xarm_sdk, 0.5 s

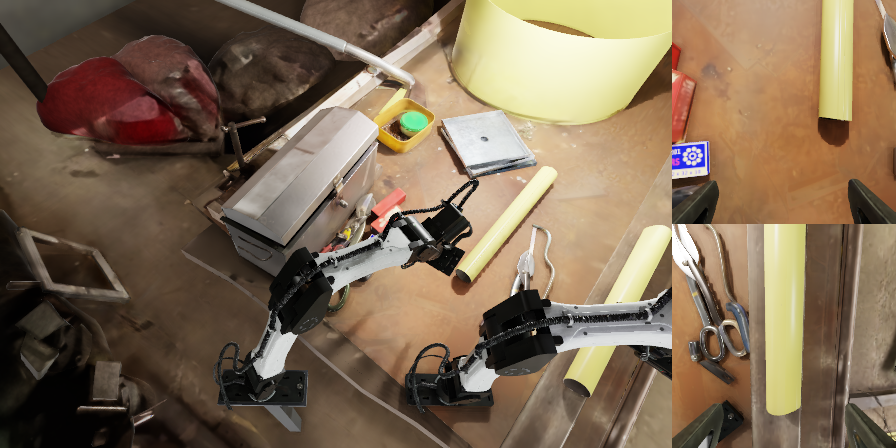R 45 -516 252, 24 -19 -95, -65 -76 -1, 86. L 298 -198 164, 44 -34 -83, -61 -79 0, 90. Camera -192 16 997, 56 3 -83, 2 -100 -3
right.set_servo_cartesian([45.2, -516.5, 252.0, -179.3, -17.8, -41.0])
right.set_gripper_position(775)
left.set_servo_cartesian([298.1, -198.0, 163.7, 179.8, -33.7, -37.7])
left.set_gripper_position(810)

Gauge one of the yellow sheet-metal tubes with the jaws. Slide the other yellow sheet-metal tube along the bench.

right.set_servo_cartesian([46.0, -519.4, 257.9, -179.3, -18.7, -40.5])
right.set_gripper_position(764)
left.set_servo_cartesian([295.8, -254.4, 133.9, 179.8, -37.2, -39.6])
left.set_gripper_position(767)
